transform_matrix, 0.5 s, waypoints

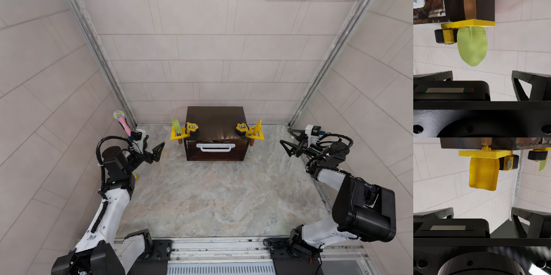R 396 -316 280, 67 74 5, -74 67 1, 86. L 369 283 288, 89 -45 -10, 46 89 3, 86. Camera -51 60 811, 64 -1 -77, -1 -100 0
right matrix: 0.031 -0.741 0.671 0.396 0.042 0.671 0.740 -0.316 -0.999 0.005 0.052 0.280; gripper: 0.086
left matrix: -0.078 0.457 0.886 0.369 0.068 0.889 -0.453 0.283 -0.995 0.025 -0.101 0.288; gripper: 0.086

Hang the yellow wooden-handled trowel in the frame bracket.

right matrix: 0.053 -0.732 0.679 0.384 0.028 0.681 0.732 -0.322 -0.998 -0.020 0.057 0.290; gripper: 0.087
left matrix: -0.082 0.453 0.888 0.369 0.067 0.891 -0.449 0.283 -0.994 0.022 -0.103 0.288; gripper: 0.087
